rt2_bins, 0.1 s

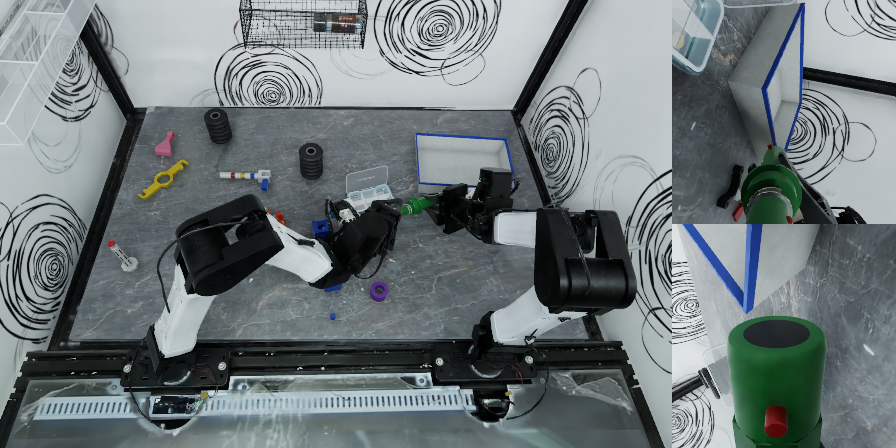R 354 -232 85, 65 52 -55, -58 -12 -80, 26. L 301 -143 115, 77 -58 -27, 28 -8 96, 56. Camera -196 20 860, 53 -4 -85, -3 -100 3

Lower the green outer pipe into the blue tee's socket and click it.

0 128 128 128 128 128 128 218 129 126 128 128 128 128 101
